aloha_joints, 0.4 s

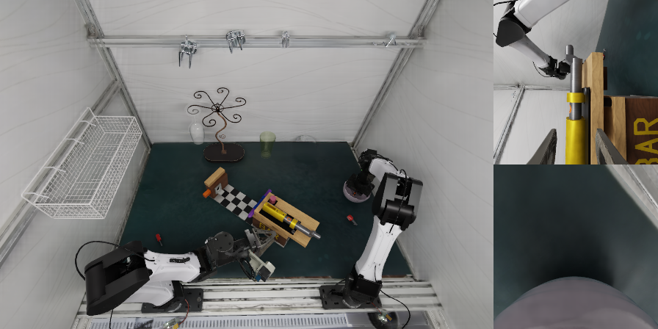R joints -18 125 95 -54 3 26, 414 -461 24, 8 -9 -99, -71 -71 0, 9. L joints -62 73 16 53 6 86, 149 -30 174, 36 -93 -9, -10 6 -99, 37. Camera -135 66 887, 64 -2 -76, -2 -100 1
[-1.090, 1.278, 0.278, 0.918, 0.102, 1.501, 0.39, -0.314, 2.176, 1.652, -0.934, 0.056, 0.447, 0.09]

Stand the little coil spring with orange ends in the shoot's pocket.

[-1.090, 1.278, 0.278, 0.918, 0.102, 1.501, 0.39, -0.312, 2.136, 1.747, -1.058, 0.054, 0.449, 0.05]
